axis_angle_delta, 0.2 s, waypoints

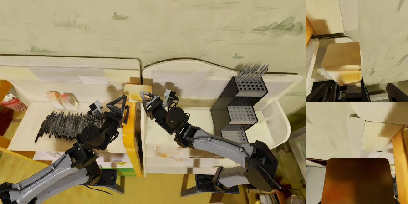R 281 77 342, 71 70 5, 10 -3 -99, 60. L 235 149 359, 91 -40 12, -13 -1 99, 91. Camera -106 34 910, 54 0 -84, 5 -100 2

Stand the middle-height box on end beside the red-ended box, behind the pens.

right position: -0.3 0.0 1.8; rotation: 0.85 -0.52 0.01 3.3; gripper: 2.0
left position: -0.1 -0.2 0.0; rotation: 0.59 -0.14 -0.80 0.7; gripper: 9.2
